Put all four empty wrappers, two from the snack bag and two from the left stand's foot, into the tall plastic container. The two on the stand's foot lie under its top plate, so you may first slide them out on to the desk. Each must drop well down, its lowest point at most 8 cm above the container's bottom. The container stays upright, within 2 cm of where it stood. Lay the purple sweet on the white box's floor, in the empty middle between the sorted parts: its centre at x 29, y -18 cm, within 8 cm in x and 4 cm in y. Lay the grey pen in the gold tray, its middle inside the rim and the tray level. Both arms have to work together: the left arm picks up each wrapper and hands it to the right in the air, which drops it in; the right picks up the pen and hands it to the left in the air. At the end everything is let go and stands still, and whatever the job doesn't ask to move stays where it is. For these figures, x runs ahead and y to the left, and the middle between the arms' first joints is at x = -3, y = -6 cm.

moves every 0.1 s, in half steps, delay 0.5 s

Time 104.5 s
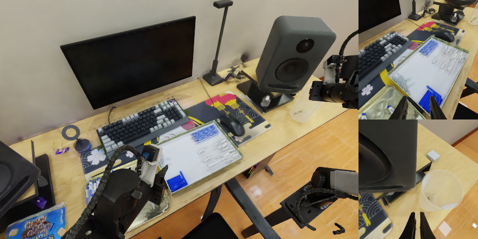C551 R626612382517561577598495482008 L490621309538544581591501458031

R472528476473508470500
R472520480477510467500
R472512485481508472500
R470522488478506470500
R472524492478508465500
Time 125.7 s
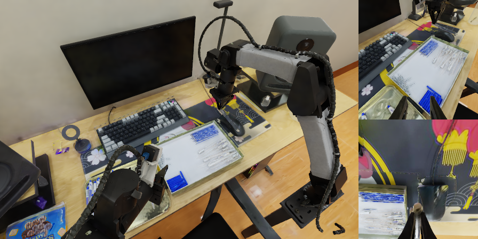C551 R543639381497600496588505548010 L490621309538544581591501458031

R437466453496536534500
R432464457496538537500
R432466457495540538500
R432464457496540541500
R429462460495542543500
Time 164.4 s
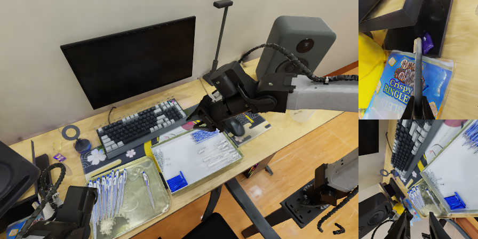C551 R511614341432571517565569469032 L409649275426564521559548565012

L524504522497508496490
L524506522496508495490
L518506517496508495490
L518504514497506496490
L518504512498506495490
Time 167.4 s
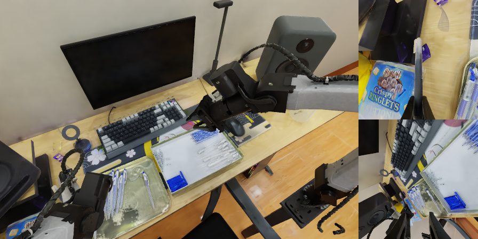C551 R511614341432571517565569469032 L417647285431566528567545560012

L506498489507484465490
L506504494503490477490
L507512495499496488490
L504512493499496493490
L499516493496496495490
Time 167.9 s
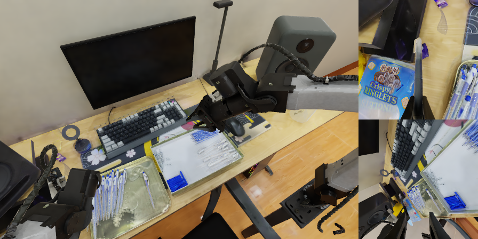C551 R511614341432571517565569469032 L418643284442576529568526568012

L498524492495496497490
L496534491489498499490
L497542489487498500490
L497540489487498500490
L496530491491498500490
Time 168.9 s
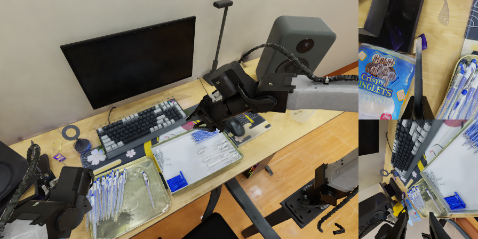C551 R511614341432571517565569469032 L419646283449582526568521570012

L507516508
L513514514
L519510519
L520506518
L524504519495502497490
L525504520495502497490
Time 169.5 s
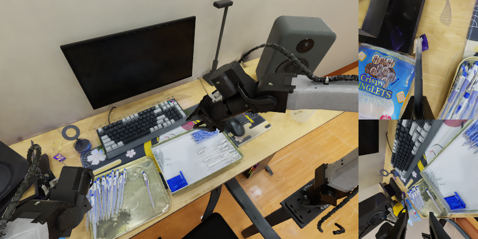C551 R511614341432571517565569469032 L418647284447581525567522571012

L524504519
L523504517
L521504516
L522504518
L522502518
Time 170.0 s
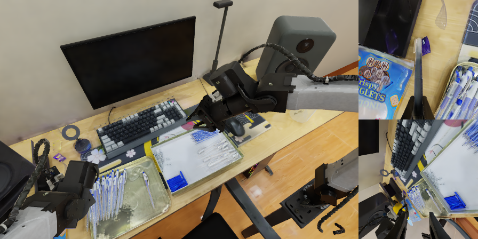C551 R511614341432571517565569469032 L420648288447582524566522572012

L519490515501502498490
L515480510504502497490
L511476506506502497490
L508470506508502498490
L508472506508502498490
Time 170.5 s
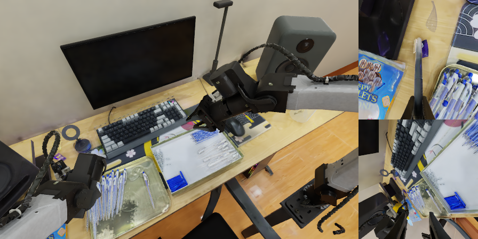C551 R511614341432571517565569469032 L423648293448582524566522572012

L508472506507502499490
L506476506507502499490
L506476506
L506476506
L506476506
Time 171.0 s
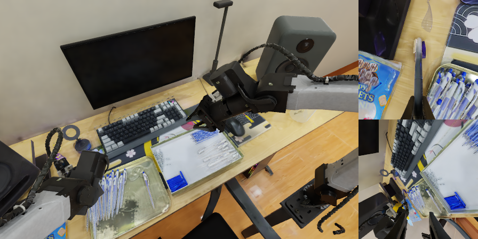C551 R511614341432571517565569469032 L423647293449582524567520572012

L504480505
L504488505
L501496503
hold
hold
hold
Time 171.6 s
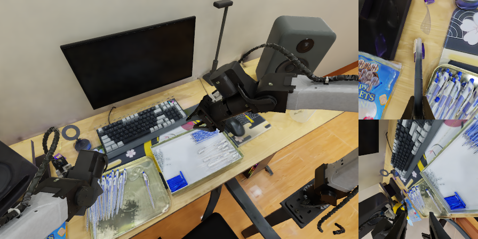C551 R511614341432571517565569469032 L424645294449582527567518572012

L501498485498502499490
L503496470496506495490
L502494454494510494490
L501500442490512493490
L502508445489512494490
L504514450489510494490
L501516464490506497490
L499516477490504497490
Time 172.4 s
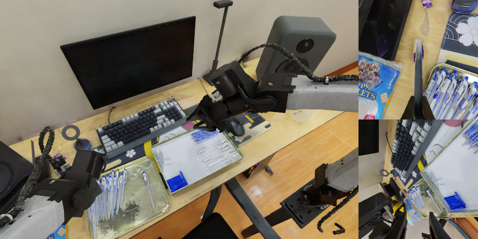C551 R511614341432571517565569469032 L425642292451582529569516571012

L497516485492502498490
L496516486494502499490
L496524486491500500490
L495530484488500501490
L495538484486500501490
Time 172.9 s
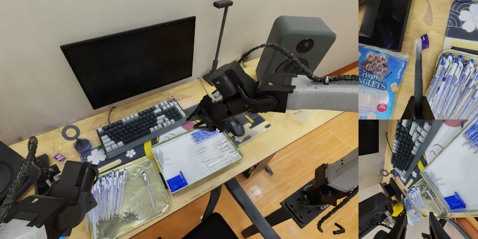C551 R511614341432571517565569469032 L426640285455584530573516567012

L495546484484500500490
L495544484484500500490
L495536484487500500490
L496528486490500502490
L493526487490500502490
L495524488490500502490
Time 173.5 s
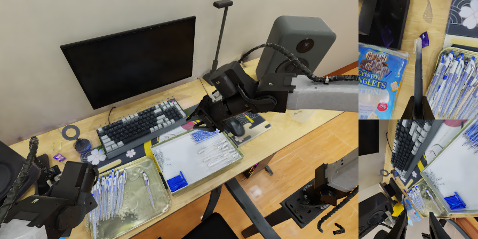C551 R511614341432571517565569469032 L426642285455585528573517566012

L495524488490500502490
L496522495493500501490
L497512505
L501506514
L505504521
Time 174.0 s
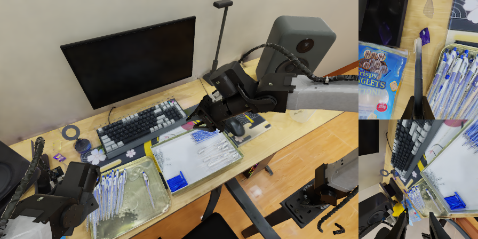C551 R511614341432571517565569469032 L426644284455586526574519565012

L506504526
L508502527
L509500525
L510500524
L510496524
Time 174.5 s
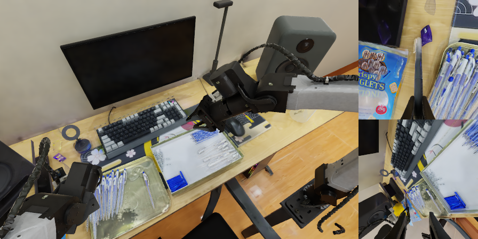C551 R511614341432571517565569469032 L425646285454586524573521565012

L512492524500500496490
L511478522506500497490
L509466516511500497490
L507468513511500497490
L507468513511500497490
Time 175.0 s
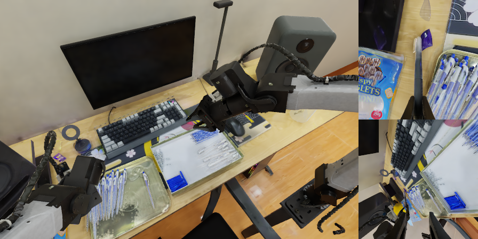C551 R511614341432571517565569469032 L425647289454585523573522565012

L509468514511500497490
L507470513511500497490
L507472513510500498490
L506470514510500498490
L505474512510500498490
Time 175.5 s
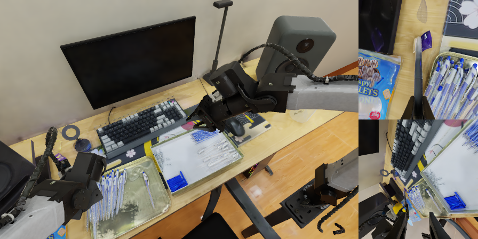C551 R511614341432571517565569469032 L426646290454586524573521565012

L503482511507500499490
L502494505
hold
hold
hold
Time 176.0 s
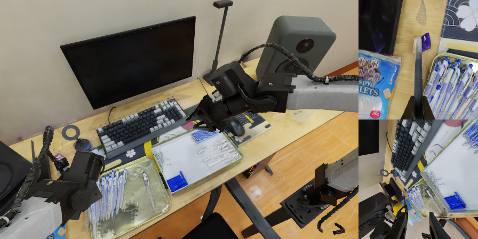C551 R511614341432571517565569469032 L426643291455585526573519565012

L523498508513508500490
L548492516526518502490
L566488521538524505490
L569484528545526506490
L562484533546524507490
L559484534545522508490
L559488529543520509490
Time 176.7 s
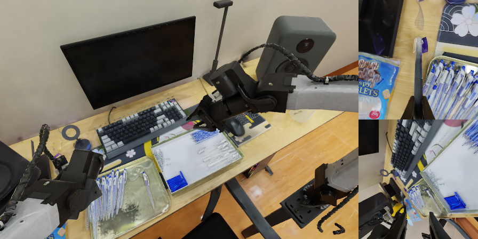C551 R511614341432571517565569469032 L429642292456584532575515564012

L561490526541518508490
L559496518536514508490
L559500513533510506490
L558506506528506506490
L556518501524504506490
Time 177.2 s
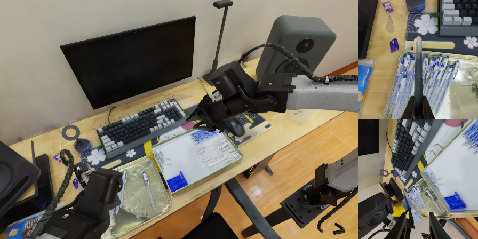C551 R511614341432571517565569469032 L445641295464573558586502551012

L555532495520502506490
L552536491520502506490
L543536491518500505490
L534532491516500504490
L516524495512496504490
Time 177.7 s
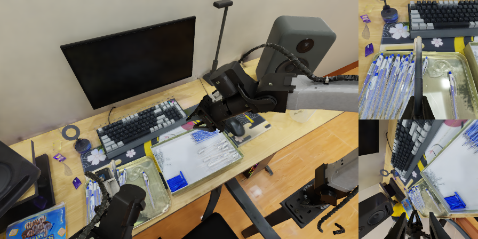C551 R511614341432571517565569469032 L461642296471561574592495540012

L501528494506496506490
L492532494502494508490
L489538492499496511490
L488538489497496510490
L486534488495496509490
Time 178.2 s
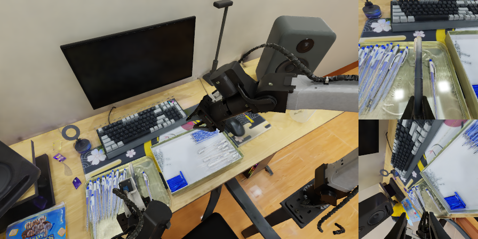C551 R511614341432571517565569469032 L471647295474555579593493535012

L486532488495496509490
L486530488495498509490
L486532488494498511490
L486532488494498511490
L486528488497498510490
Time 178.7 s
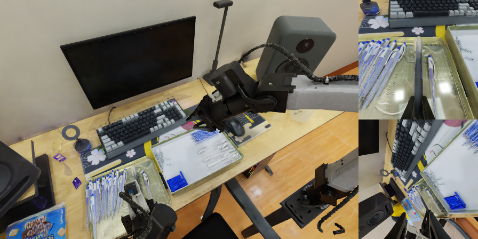C551 R511614341432571517565569469032 L471651295472555579593495536012

L487522491498498508490
L487518491498498508490
L487516491498498508490
L487518491498498508490
L487516491498498508490
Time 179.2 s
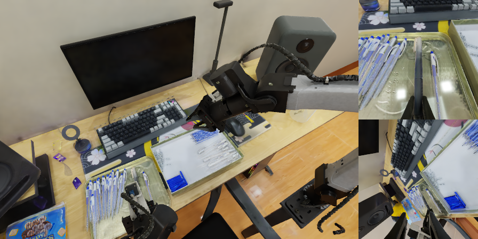C551 R511614341432571517565569469032 L471654294471557577593498537012

L489516492499498506490
L492510494
L496502498
hold
hold
hold
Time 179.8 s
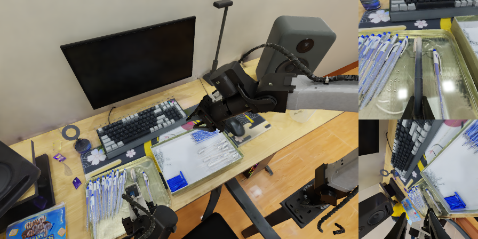C551 R511614341432571517565569469032 L470656293469557576593500538012

hold
hold
L500502500499500502515
L500500500499500502515
L500500500500500500512
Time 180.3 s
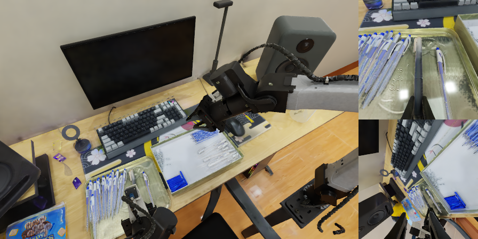C551 R511614341432571517565569469032 L469656293468556577592500538013

hold
hold
hold
hold
hold
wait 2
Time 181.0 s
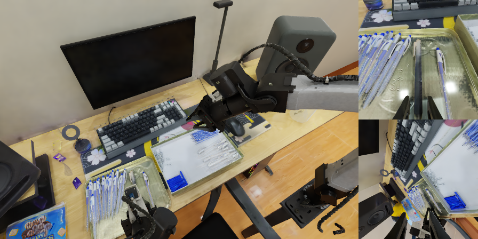C551 R511614341432571517565569469032 L469656293468556577592500538025

L504486502504500497500
L506470506507500495500
L507456508511500492500
L507440513515500490500
L494440515512498486514
L482448517508496486514
L460464520498492487508
L441476521490490488500
L436482523487490486500
L441478525488492484500
L445476527487494482500
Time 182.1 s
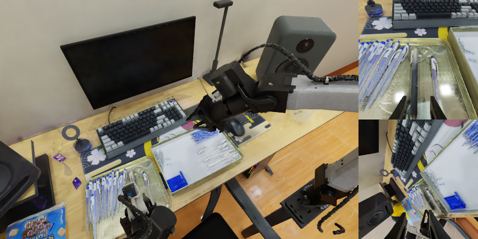C551 R511614341432571517565569469032 L469648295470553580592493539038

L446476528487494482500
L445478527487494482500
L446478525486494484500
L446478525486494484500
L446478525486494484500
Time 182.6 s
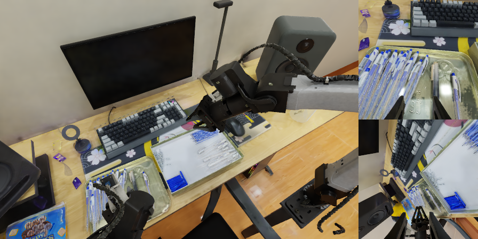C551 R511614341432571517565569469032 L455648299465560572587492549039

L444482525486494484500
L443488522484492483500
L445502518481490481500
L446514517476490481500
L447524510474486477500
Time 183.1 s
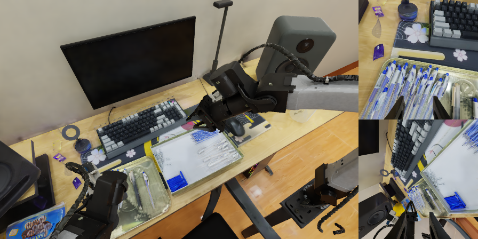C551 R511614341432571517565569469032 L441645303463568563581490558039

L448530509472484476500
L468522501479488480500
L476524498479488480500
L480522496479488480500
L473520504482486479500
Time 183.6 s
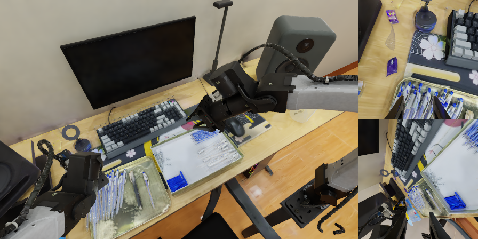C551 R511614341432571517565569469032 L427645308464577552574490567039

L476516498486486484500
L482514495488488484500
L490512497490490485500
L487510502491490486500
L486508501491490486500
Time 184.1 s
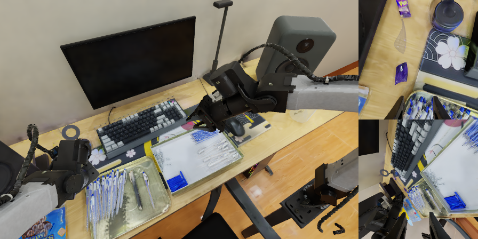C551 R511614341432571517565569469032 L419650310467586538567493574039

L487508500491490486500
L488508501493490487500
L491506500495490488500
L496504500496492491500
L498500499498494492500
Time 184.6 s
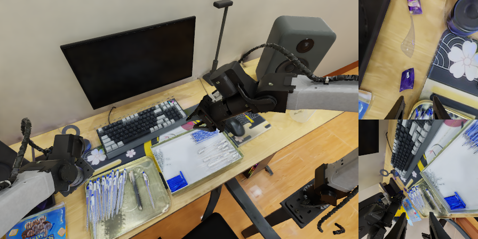C551 R511614341432571517565569469032 L416652309469590530563495578039

L500498500499496493500
L500498500499496493500
L499496502501496494500
L499498502500496496500
hold
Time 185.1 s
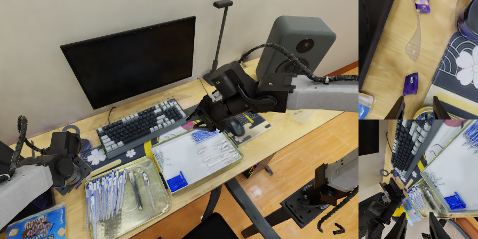C551 R511614341432571517565569469032 L414654309471592526560496580039

hold
hold
hold
hold
hold
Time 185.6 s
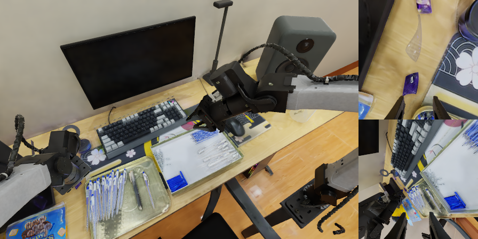C551 R511614341432571517565569469032 L414653309472593526558495581039

L493506501498502499496
L489514499496504498500
L484522496492504498500
L484526496490506497500
L488526496492508498500
L494524494492508498500
L498522495492508498500
